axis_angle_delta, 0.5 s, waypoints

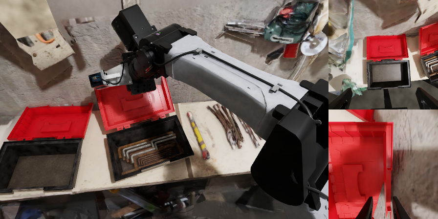R 453 73 148, 46 37 -80, 79 24 57, 30. L 277 347 300, 47 -2 -88, -2 -100 2, 95. Camera 60 -13 555, 58 -1 -81, -2 -100 1

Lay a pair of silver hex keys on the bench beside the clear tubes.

right position: -7.1 -3.1 3.7; rotation: -0.40 0.92 0.00 13.9; gripper: 2.9
